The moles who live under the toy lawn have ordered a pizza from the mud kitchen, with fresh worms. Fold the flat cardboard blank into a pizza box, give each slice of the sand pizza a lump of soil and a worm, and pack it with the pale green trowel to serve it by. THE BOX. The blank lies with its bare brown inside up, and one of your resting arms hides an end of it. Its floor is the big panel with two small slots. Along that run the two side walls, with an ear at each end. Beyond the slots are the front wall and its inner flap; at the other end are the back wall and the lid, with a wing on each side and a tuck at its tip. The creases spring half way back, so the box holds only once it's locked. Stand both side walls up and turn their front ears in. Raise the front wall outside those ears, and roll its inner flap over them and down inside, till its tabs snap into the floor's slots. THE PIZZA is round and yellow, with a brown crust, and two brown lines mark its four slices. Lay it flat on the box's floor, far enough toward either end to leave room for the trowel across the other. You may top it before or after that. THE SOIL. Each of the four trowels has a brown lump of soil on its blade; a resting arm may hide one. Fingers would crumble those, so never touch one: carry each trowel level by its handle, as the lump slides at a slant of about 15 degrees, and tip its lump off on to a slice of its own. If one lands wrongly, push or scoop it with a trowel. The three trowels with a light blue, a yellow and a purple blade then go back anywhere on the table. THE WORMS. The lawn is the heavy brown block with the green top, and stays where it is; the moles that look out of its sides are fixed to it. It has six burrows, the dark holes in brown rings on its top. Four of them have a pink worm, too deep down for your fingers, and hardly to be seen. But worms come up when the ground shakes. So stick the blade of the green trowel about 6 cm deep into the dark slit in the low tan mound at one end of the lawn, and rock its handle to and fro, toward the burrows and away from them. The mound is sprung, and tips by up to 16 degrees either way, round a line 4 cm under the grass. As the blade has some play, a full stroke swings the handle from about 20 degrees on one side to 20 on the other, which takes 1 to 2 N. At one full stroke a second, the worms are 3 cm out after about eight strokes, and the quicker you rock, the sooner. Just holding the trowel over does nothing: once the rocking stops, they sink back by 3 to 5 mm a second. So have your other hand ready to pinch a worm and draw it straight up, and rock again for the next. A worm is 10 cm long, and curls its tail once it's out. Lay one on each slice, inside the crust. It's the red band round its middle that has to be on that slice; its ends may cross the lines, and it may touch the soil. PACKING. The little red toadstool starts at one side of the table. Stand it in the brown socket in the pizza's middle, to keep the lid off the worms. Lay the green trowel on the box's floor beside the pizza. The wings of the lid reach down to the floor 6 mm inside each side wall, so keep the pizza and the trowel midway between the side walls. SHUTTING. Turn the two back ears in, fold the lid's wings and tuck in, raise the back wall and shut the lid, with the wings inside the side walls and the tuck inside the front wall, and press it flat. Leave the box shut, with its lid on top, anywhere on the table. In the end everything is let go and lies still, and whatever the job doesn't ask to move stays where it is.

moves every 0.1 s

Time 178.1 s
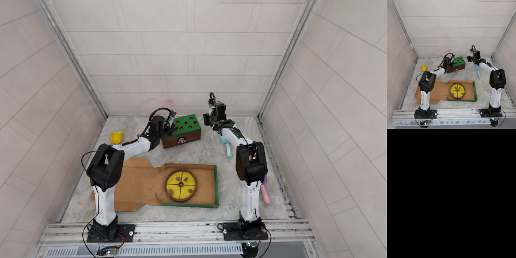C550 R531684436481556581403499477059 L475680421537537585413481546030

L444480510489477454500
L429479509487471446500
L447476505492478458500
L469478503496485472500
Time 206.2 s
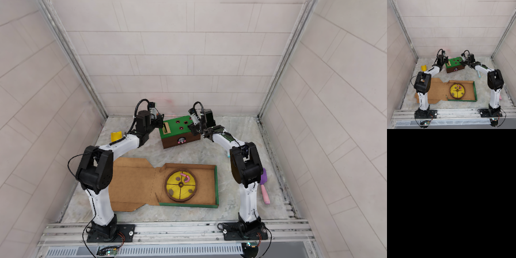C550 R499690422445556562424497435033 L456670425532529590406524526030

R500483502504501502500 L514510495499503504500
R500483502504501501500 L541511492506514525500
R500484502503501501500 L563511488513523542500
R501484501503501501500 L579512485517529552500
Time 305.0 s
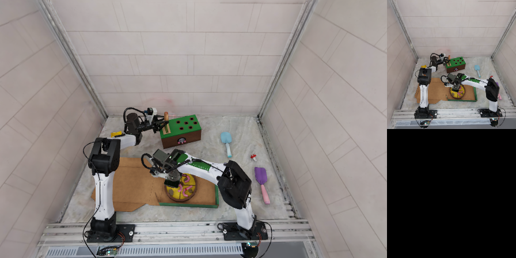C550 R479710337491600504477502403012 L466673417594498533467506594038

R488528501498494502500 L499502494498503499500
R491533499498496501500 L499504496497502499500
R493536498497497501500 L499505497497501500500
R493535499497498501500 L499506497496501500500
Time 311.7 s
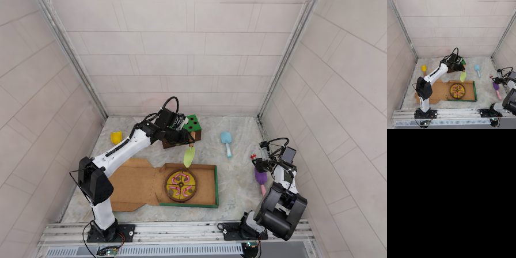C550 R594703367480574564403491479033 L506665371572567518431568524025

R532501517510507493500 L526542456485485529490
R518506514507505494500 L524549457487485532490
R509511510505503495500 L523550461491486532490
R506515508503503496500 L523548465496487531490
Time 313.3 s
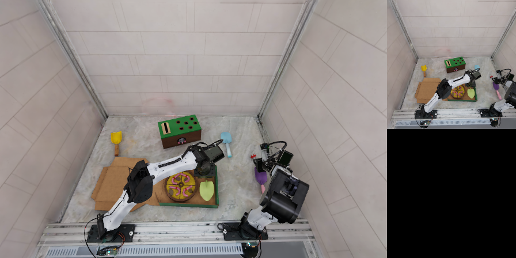C550 R599712374483569570402495481033 L523707348522597512403523499025

R506496499500503496500 L500485504504500499490
R506496498500503496500 L500485504504500499490
R506496498500503496500 L500485504504500498490
R506496498500503496500 L500485504504500498490
R506496498500503496500 L500485504504500499490
R506496498500503496500 L499485503504500499490
R506496498500503496500 L499485503504500499490
R505496499500503496500 L499485503504500499490
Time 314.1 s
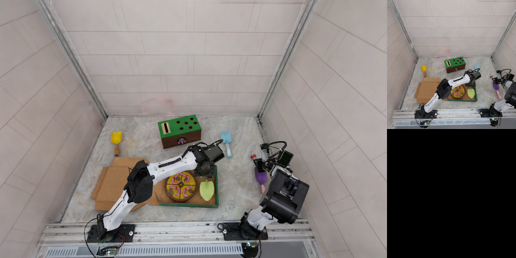C550 R600713374485570570402496483033 L523707348523597512403523499025

R504495500500502497500 L499485503503500499490
R502496500 L499485503503500499490
R501497501 L499485503503500499490
R500497501 L500485504504500499490
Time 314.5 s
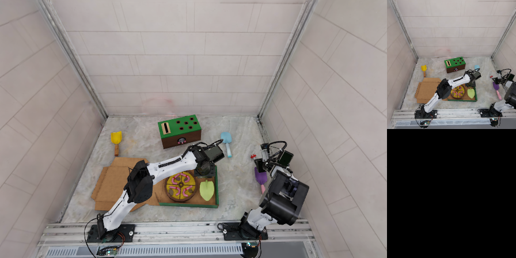C550 R601712374487571570401498484033 L523707348522597512403523499025

R500497501 L500485504504500498490
R499497501 L501485504504500498490
R499497501 L501485503503500498490
R499497501 L500485503503500498490
R499497501 L500485503503500498490
R499497501 L500485503503500498490
R500497501 L500485503503500498490
R500498500 L500485503503500498490
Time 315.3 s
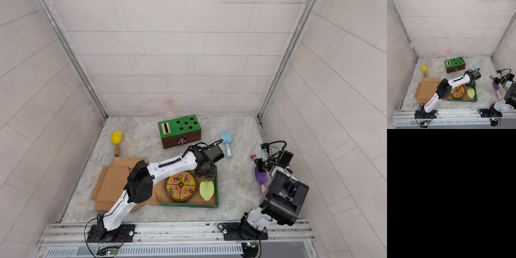C550 R600712374487571570401498484033 L523707348522597512403523499025

L500485503503500498490
L500485503503500498490
L500485503503500499490
L500495503503500498490
L501505503503500498490
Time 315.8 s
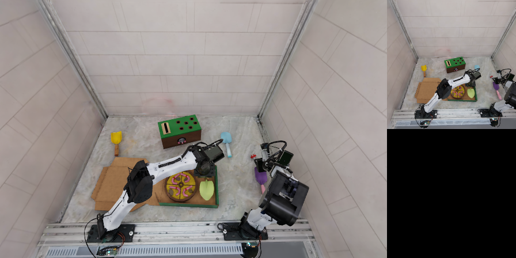C550 R600712374487570570401498484033 L523707348522597513403522499025

L501515501
L502521502
L503521502
L505519503502500498490
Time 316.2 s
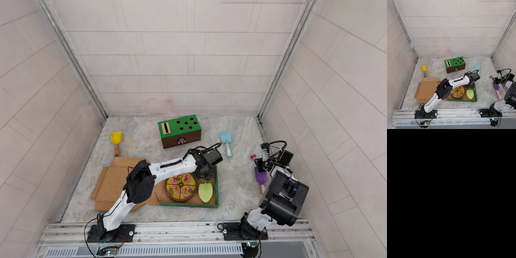C550 R600712374487570570401498484033 L522714348522597513402522499025

L504517503502500498490
L504516503
L502518502
L501518501
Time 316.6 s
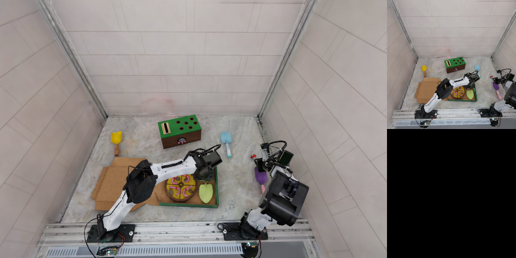C550 R600712374487570570401498484033 L523717348524596514403524499025

L501515501
L500512501
L500510501
L499510500
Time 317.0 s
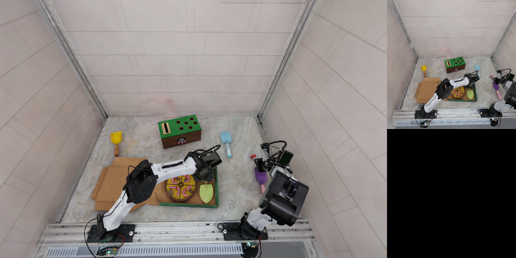C550 R600712374487570570401498484033 L524718349525596515403525499025

L498510500
L498510499
L498510499
L498510499
L498510499
L498510499
L498510499
L498510499
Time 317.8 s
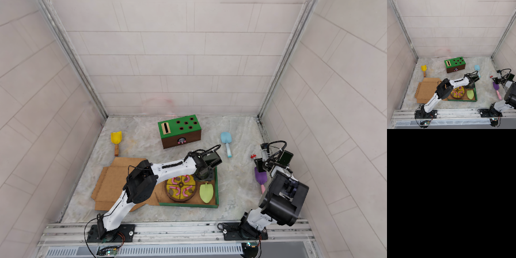C550 R600712374487571570401498484033 L524718349525596516403525500025

L498509499
L498509499
L498507499
L499505499
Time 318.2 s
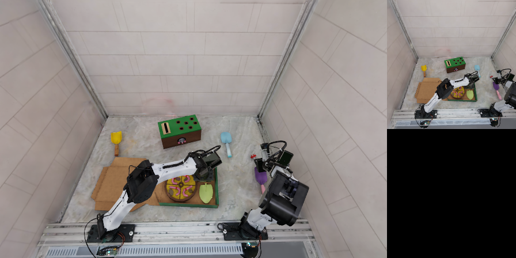C550 R600712374487571570401498484033 L523720349524596515403524499025

L500504499
L500504499
L500504499
L500504499
L499503499
L499503499
L499503499
L499503499
L500503499
L499503500
L499502500
R500499501501500500531 L499504500500500500518
R500499501501500500531 L500506499500500500518
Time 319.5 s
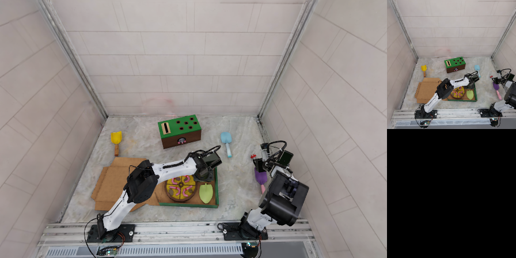C550 R600712374487571570401498484056 L523720349524596515403524499034

R500499500500500500516 L500506499500500500516
L499505499
L497497498
L496490497
L495476496
L494461496
L495442497
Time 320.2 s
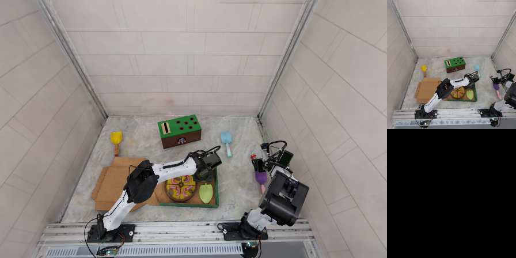C550 R600712374487571570401498484064 L522719348522596514403522499042

L498425499
L499416500
L494416498
L473433496500500502500
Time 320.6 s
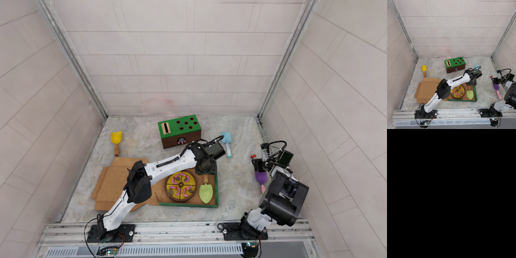C550 R600712374487571570401498484064 L525698350527595517404527500042

L454452494499500505500
L430476493498500508500
L419482498500499507500
L417481502502500503500
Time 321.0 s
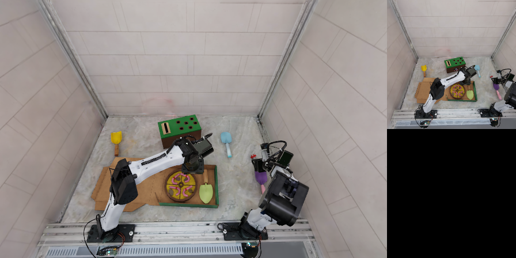C550 R600712374487571570401498484064 L504695347515598512401515497042

L425479506505501500500
L430481507506502498500
L431484506505503499500
L430487505504504500500
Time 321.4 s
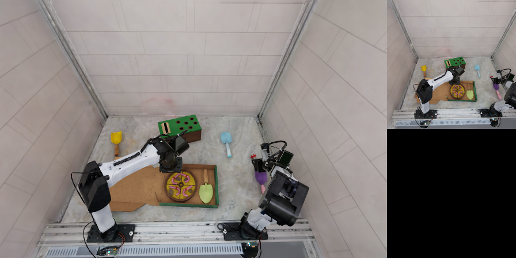C550 R600712374487571570401498484064 L478693348512598514401513495042

L429488505504504500500
L429489503503504500500
L429490502502505500500
L430491501502506500500
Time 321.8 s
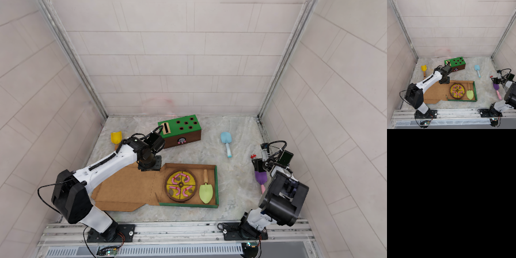C550 R600711374487571570401498484064 L453693350508598515401509493042

L430492499501506500500
L431493498501507500500
L431493497500508500500
L431494496500508500500
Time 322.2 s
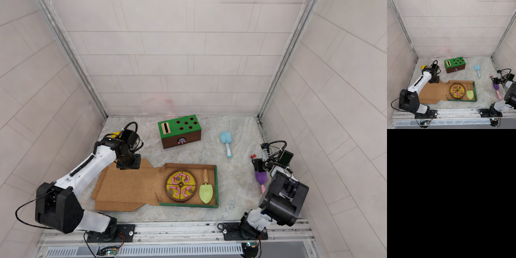C550 R600711374487571570401498484064 L427693352505599515401507490042

L432495495499509499500
L433495494499510499500
L434495494500510499500
R499505506 L436495495500510499500
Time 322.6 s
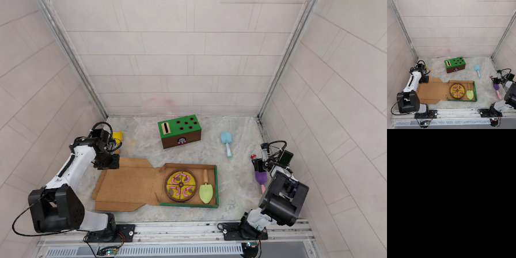C550 R600711374487571570401498484064 L401694351502599513401504489042

R498510511 L436495498500510498500
R498514515 L439495503501510498500
R498519517 L441494506502510498500
R500517518 L459500506503510498500
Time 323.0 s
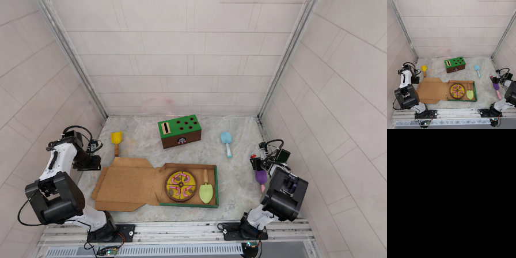C550 R599715377486571569401497483064 L378696350502600509401503490042

R502513519502501499500 L475507506504509498500
R503510521503501498500 L490514506504508498500
R503510521503501498500 L495518507505506498500
R502511521 L496523505504504497500
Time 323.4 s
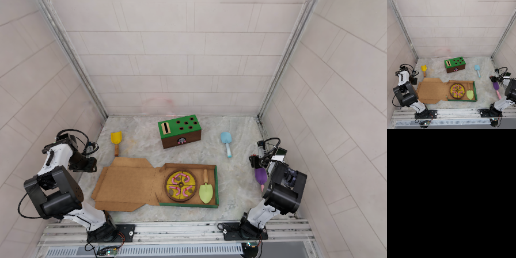C550 R599717383486569571401498483064 L373702350503600509400503495042

R502511520 L494524505504503498500
R502509514 L496514507505502498500
R502508508 L499504507505502498500
R499512499 L501497507505502498500
